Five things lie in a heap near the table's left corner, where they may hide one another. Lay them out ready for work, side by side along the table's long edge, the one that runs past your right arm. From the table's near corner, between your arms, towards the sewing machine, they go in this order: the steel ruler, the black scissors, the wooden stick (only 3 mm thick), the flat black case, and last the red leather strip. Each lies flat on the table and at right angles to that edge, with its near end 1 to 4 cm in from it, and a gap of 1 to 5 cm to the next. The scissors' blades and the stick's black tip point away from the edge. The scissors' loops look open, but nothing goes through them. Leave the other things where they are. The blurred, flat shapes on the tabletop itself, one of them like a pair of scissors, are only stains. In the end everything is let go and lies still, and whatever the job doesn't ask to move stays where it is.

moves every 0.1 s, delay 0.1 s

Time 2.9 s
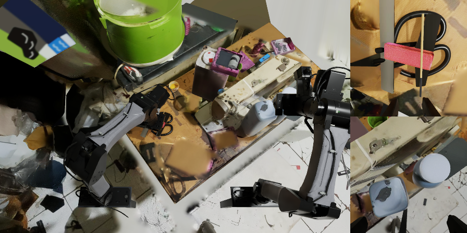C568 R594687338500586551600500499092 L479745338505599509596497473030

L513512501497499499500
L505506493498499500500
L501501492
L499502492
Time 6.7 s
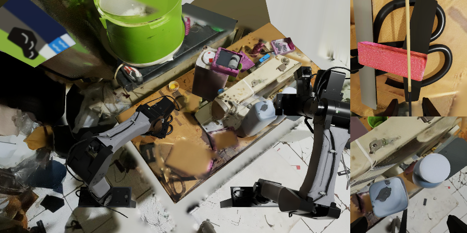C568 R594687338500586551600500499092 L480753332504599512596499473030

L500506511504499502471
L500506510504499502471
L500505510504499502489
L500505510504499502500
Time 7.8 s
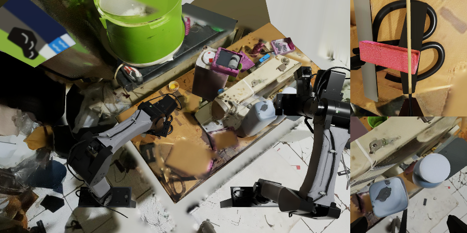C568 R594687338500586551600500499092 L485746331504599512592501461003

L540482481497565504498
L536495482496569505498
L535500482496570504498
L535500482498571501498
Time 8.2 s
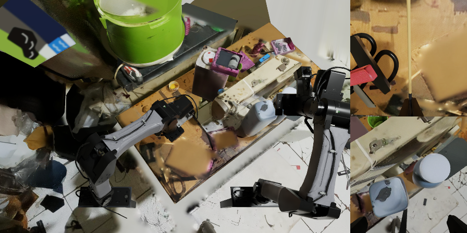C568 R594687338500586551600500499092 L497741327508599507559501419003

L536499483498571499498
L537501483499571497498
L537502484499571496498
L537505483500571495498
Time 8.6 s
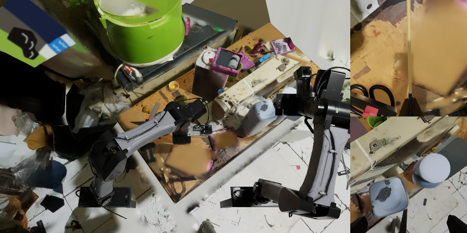C568 R594687338500586551600500499092 L508741322511599500496500400003

L537506483501571493498
L542509486503566491498
L546512489505561488498
L536526491503542492498
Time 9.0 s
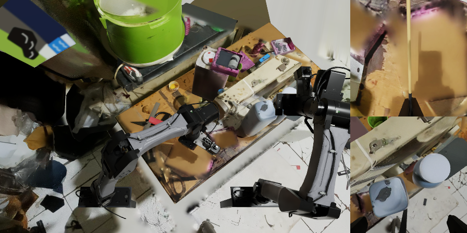C568 R594687338500586551600500499092 L521743317515599493431505428003

L526539493501524495498
L516534496499510497498
L509528496498504499498
L507519498499502499498
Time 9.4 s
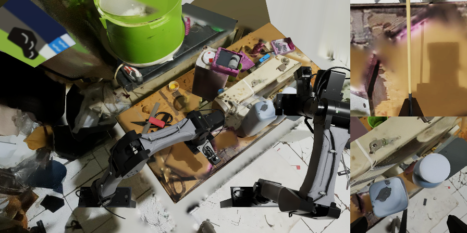C568 R594687338500586551600500499092 L525751314514598490420506440003

L507514498
L506513498
L505511499
L506509501
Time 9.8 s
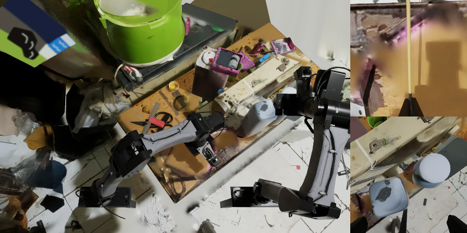C568 R594687338500586551600500499092 L526753313514598490420506441003

L505508501
L505508500
L505508500
L505508500
L505508500
L505508500
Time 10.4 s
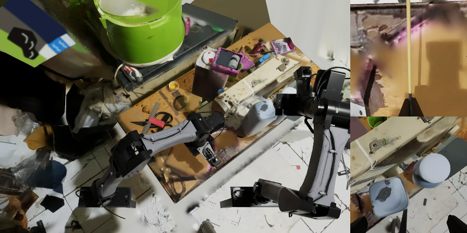C568 R594687338500586551600500499092 L526753313515598490420506441003

L504508500
L502507499
L501505499
hold
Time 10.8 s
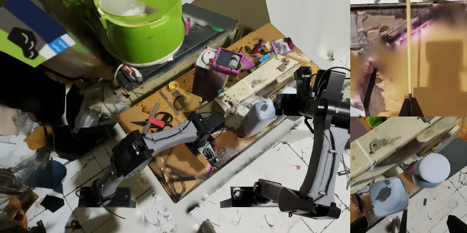C568 R594687338500586551600500499092 L527755313515598490420506441003

hold
hold
hold
L497506505500502502498
L494512510500503502498
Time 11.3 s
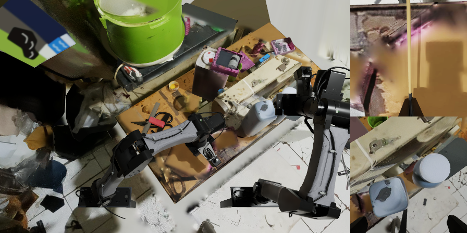C568 R594687338500586551600500499092 L527755313515598489419506441003

L493515511500503503498
L493514511500502503498
L494511510500500503498
L494509510
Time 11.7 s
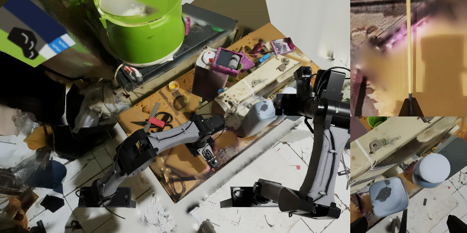C568 R594687338500586551600500499092 L526761313511599487417502444003

L495506509500499502498
L496504508
L495504508
L495504508500498502498
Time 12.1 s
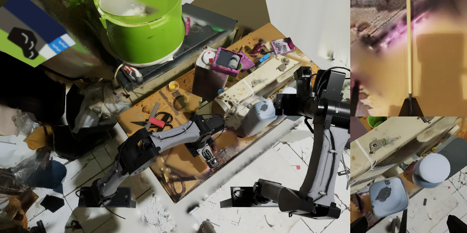C568 R594687338500586551600500499092 L526763313510599486417501445003

L495504508500498502514
L495503508500498502514
L495503508500498502511
L492504506500499503500
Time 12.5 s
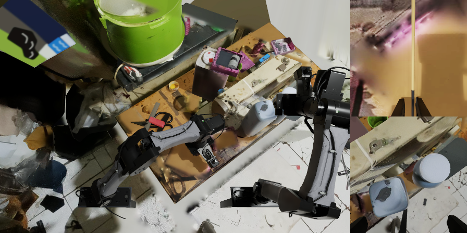C568 R594687338500586551600500499092 L526763314512598487417503445015

L492504506500499503500
L492504506500499503500
L488484504499499504500
L483465501499499505500
L477447506500499505536
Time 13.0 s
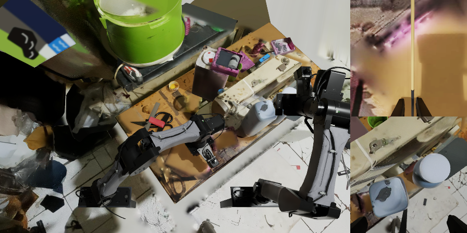C568 R594687338500586551600500499092 L526762314511599487417501445016

L475432511502498504536
L461432525507492504519
L448435536511486504500
L438447547516481504500
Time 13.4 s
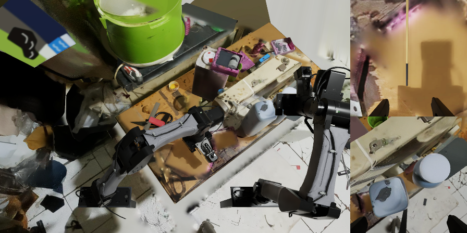C568 R594687338500586551600500499092 L519749319509599488420500440051

L436460553519477503500
L433474552519475504500
L436479553520474503500
L440481554521474500500
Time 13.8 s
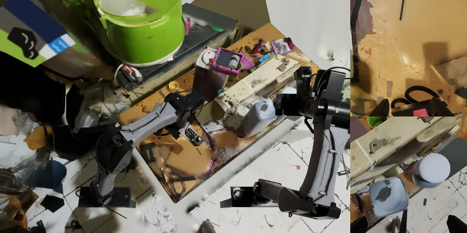C568 R594687338500586551600500499092 L499743333504600501434504425051

L442481553522475499500
L452485543519481499500
L462488535515487499500
L476491524511493499500
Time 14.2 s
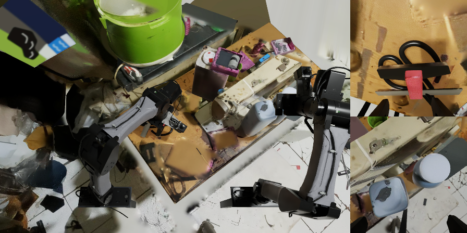C568 R594687338500586551600500499092 L483744344501599512450511414051

L485492516508496499500
L492495508506497499500
L496500504504498500500
L496497504504498500500
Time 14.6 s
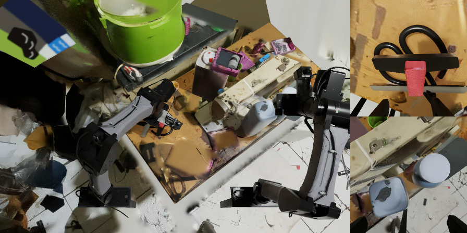C568 R594687338500586551600500499092 L480748345501599512453511413051

L497493505505498499500
L498491506505498499500
L498491506505498499500
L498489506505498499500
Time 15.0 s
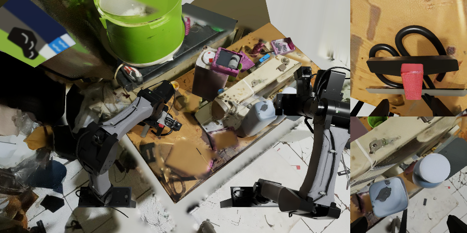C568 R594687338500586551600500499092 L480749345501599512453511413051

L498489506505498499500
L497489506504498499500
L497489505504498500500
L497489505504498500500
L497489505504498499500
L497489505504498500500
L498489505504498499500
L497489505504498499500
L497489506504498500500
L497489505504498500500
L497489505504498500500
L497489505504498500500
L497489505504498499500
L497489505504498499500
L498490505504498500500
L498490505504498500500
L497490505504498500500
L497489505504498500500
L498489505504498499500
L497490505504498500500
L496501505501498501500
L493512506498497502500
L492516505497497503500
L492518505496497503500
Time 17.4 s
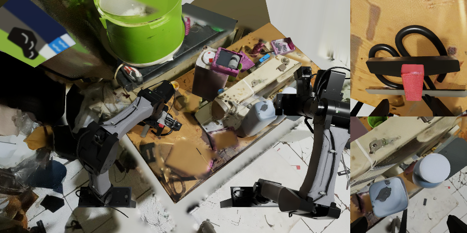C568 R594687338500586551600500499092 L479750345500599511453510412051

L494513504498498502500
L497508504499498502500
L497506504
L497506504
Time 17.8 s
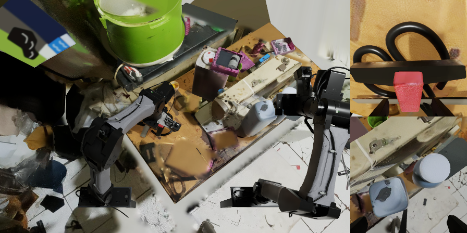C568 R594687338500586551600500499092 L478755345497600507454505411051

L498503503500499501500
L498501502
L497501501
L498500502
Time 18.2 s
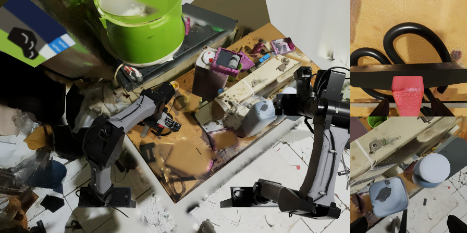C568 R594687338500586551600500499092 L478756345496600506454504411051

L498500502
L498500502
L498499502
L497500502
L497500502
L498499502
L498499502
L498499502
L498500502
L498499502
L498499502
L498499502
L498499502
L498499502
L498499501
L498499502
L498499501
L498499501
L498499501
L498499501
L498499501
L498499501
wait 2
L499499501500500500460
L499499501500500500460
L500499500500500500468
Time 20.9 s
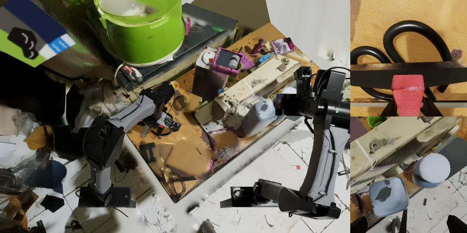C568 R594687338500586551600500499092 L477756346496600506454504411025

L500499500500501500476
L501499500500501500476
L501499500500501500476
L502480495500499500490
L503461490500498501490
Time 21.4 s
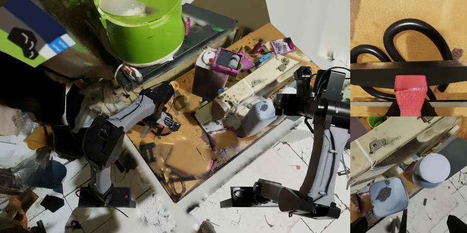C568 R594687338500586551600500499092 L477756346496600506454504411025

L521456487503499502490
L537458483505500502490
L560467477510505500490
L572476475513509499490
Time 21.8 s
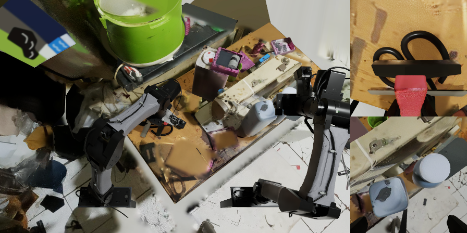C568 R594687338500586551600500499092 L488746344497599512453509412025

L573486473514510499490
L571492474514510500490
L569497475515511502490
L571497476516511502490
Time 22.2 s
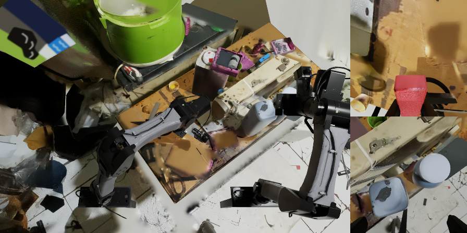C568 R594687338500586551600500499092 L512743334499597524440519422025

L569498475516512503490
L565500473516512505490
L563505472515512505490
L563510472515511504490
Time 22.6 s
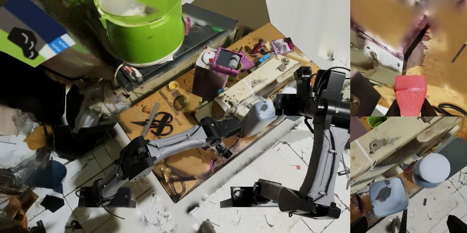C568 R594687338500586551600500499092 L537744325503592538429529436025

L551518479511507501490
L539524485507504498490
L516523491503501500490
L508518495502500500490
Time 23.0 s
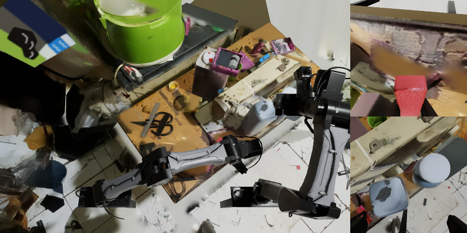C568 R594687338500586551600500499092 L550753318504590543422530444025

L506509498
L505508499501500498490
L504508499
L504506498
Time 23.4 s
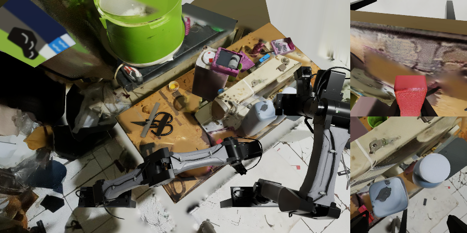C568 R594687338500586551600500499092 L550754318503590543423530444025

L505504498
L506503498
L506503498
L505503498
L505503498
L505503497
L505503498
L505503498
L505503498
L505503498
L505503498
L504503498
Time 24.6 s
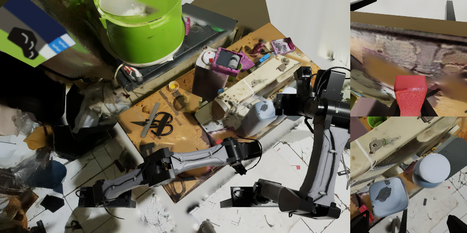C568 R594687338500586551600500499092 L550755318504590543423530444025

L503503498
L502503499
L501502499
L501502499
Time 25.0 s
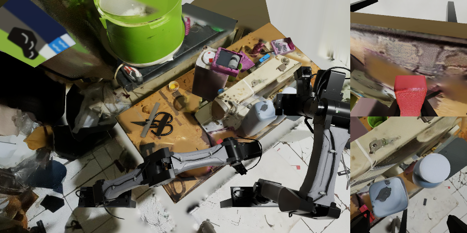C568 R594687338500586551600500499092 L551755318505590544423531444025

L501503499
L501502499
L501502499
L501502499
L501502499
L501502499
L501502499
L501507501500500501490
L502511502499501501490
L501515502498501502490
L501516500498501502490
L501514499498501502490
L502511500
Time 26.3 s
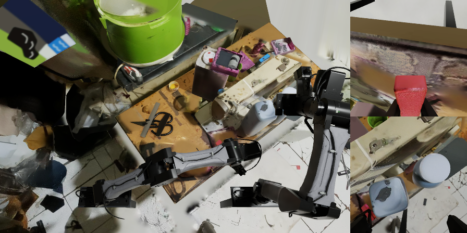C568 R594687338500586551600500499092 L550759318502590543422528444025

L502509500
L502507500498501501490
L502508499
L501508499
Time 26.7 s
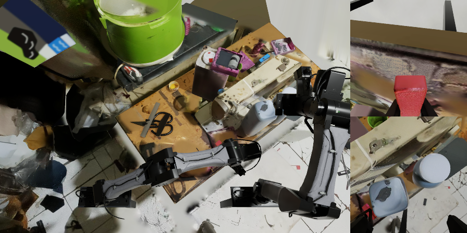C568 R594687338500586551600500499092 L551760318502590543422528444025

L501508499498501501514
L501508500498501501514
L501508499498501501512
L501506499
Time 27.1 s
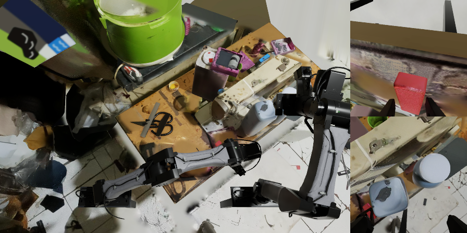C568 R594687338500586551600500499092 L550761318502590543422528444037

L501506499
L501506499
L496489496497502502500
L490471493495502504500
L485455483488505501492
L481442473480508498492
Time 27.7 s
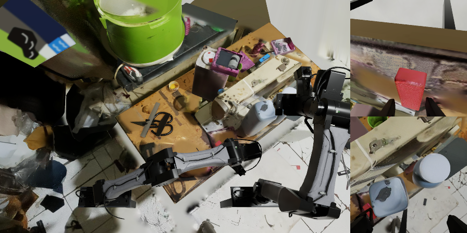C568 R594687338500586551600500499092 L551757317502591542422527444034

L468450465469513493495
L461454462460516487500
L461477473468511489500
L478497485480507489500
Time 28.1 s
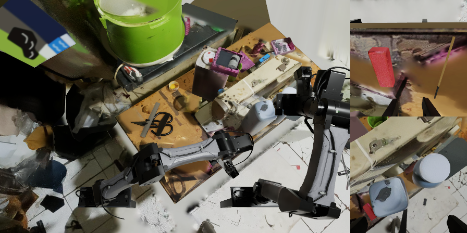C568 R594687338500586551600500499092 L536748310505599512419511443030

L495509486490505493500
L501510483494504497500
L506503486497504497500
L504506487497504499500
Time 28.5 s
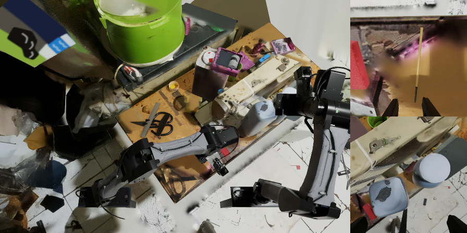C568 R594687338500586551600500499092 L532753309507600507419509442030

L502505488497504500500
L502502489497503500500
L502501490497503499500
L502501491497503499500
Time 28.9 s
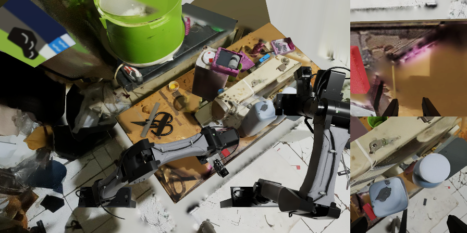C568 R594687338500586551600500499092 L532754309506600507419509443030

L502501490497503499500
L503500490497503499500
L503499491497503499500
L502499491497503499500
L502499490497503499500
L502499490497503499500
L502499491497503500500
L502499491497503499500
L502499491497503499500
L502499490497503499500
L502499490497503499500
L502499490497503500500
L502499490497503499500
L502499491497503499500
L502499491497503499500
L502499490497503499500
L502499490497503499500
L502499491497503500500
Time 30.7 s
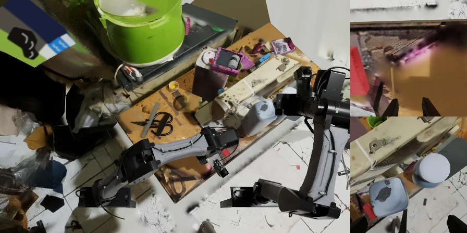C568 R594687338500586551600500499092 L532755309506600507419509443030

L502499491497503500500
L502499491497503499500
L502499490497503499500
L503501492496505503500
L504503494495506507500
L514504498495507506500
L517503500495508506500
L511505497495507505500
L504507495495505505500
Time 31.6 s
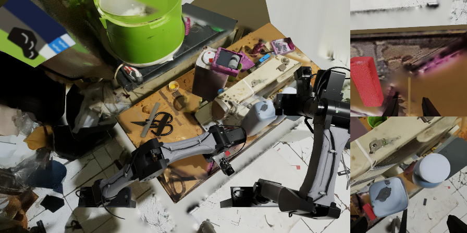C568 R594687338500586551600500499092 L541758312505600506416508446030

L494511492494504507500
L492513491494504507500
L492512491494504506500
L492509490495504506500
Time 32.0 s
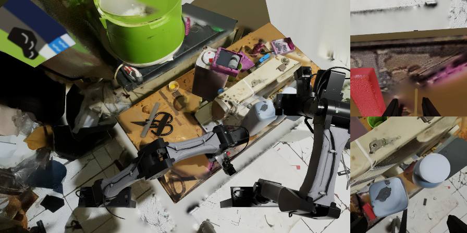C568 R594687338500586551600500499092 L541763311501600504416503446030

L493507490495503505500
L492509490495503506500
L492510491494503506500
L491511491494503506500
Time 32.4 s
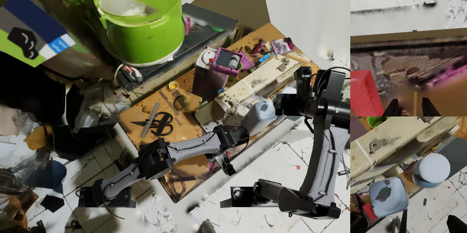C568 R594687338500586551600500499092 L541763311501600504416503446030

L491511491495503506500
L492511490495503505500
L492511490495503505500
L491511491495503505500
L491511491495503505500
L492511490495503505500
L492511490495503505500
L492511490495503505500
L491511491495503505471
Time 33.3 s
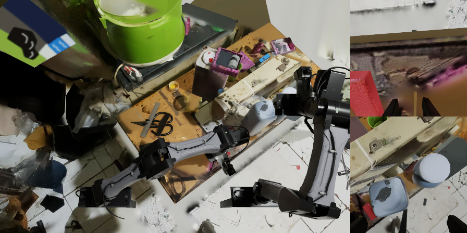C568 R594687338500586551600500499092 L541763311500600504416503447030

L491511491495503505471
L493511492495503505489
L494511491495503504500
L494511491495503504500
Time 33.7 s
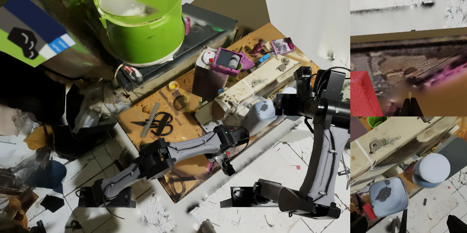C568 R594687338500586551600500499092 L540763311499600504416502447002

L494511491495503504500
L490495490495502505499
L485479489496502506499
L491459488496500502499
L499440487497498498499
L503443476497495491499
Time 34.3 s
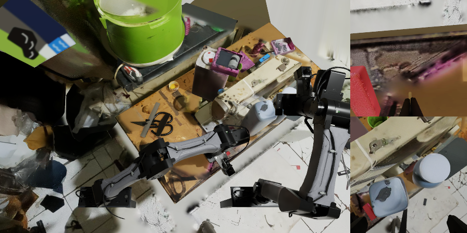C568 R594687338500586551600500499092 L540757311499600504416501446002

L501456462497492486499
L491485460495495491499
L499500468496499491499
L507503481497500493499
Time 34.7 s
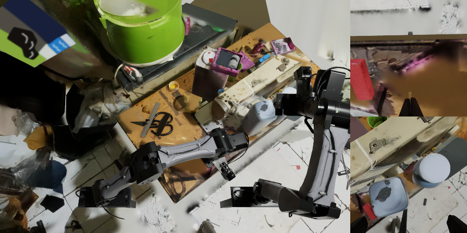C568 R594687338500586551600500499092 L536752303501600503418503442002

L505504487497500496499
L507499492498500496499
L507502494499500496499
L505500493499501497499
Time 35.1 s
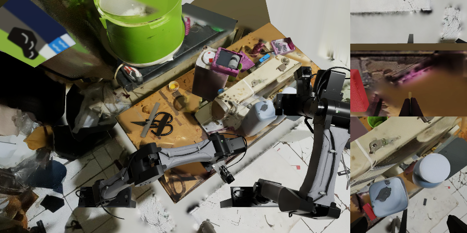C568 R594687338500586551600500499092 L536756302503600503419504441002

L504499493
L504496493
L503495492
L502496492
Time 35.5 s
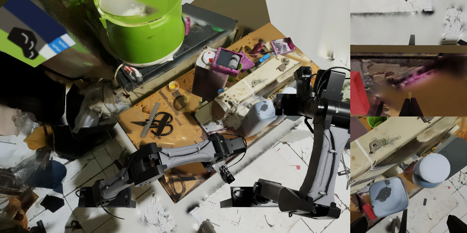C568 R594687338500586551600500499092 L537757302504600504419506441002

L502496492
L502496492
L501496492
L501496492
L501496492
L502495492
L502495492
L501495493
L501495494
L501495495
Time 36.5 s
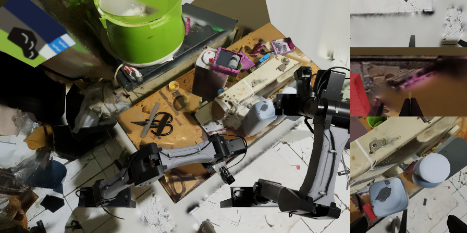C568 R594687338500586551600500499092 L537757301505600504419506442002

L501495495
L501495495
L501495495
L501495495
L501495495
L501495495
L501496495
L501496496
L500496497
L500496498
L500496498
L498506497499499501499
L496516496498498504499
L496519495498499505499
